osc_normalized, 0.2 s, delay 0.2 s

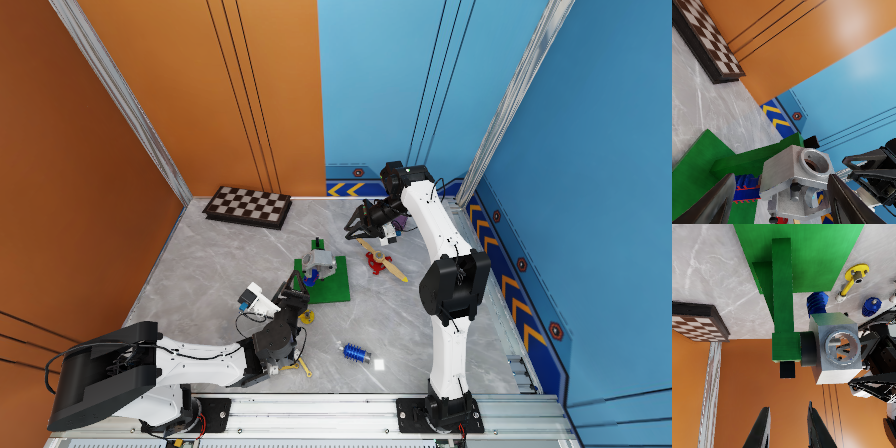R 394 -94 226, -8 76 -65, -100 -7 4, 27. L 271 61 180, 100 0 -3, 3 -54 84, 68. Camera -54 -64 796, 64 1 -77, 0 -100 -1

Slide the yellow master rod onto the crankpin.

[0.002, 0.000, 0.003, -0.002, -0.003, 0.005, 0.45, -0.023, 0.007, -0.024, 0.211, 0.052, -0.044, -0.44]
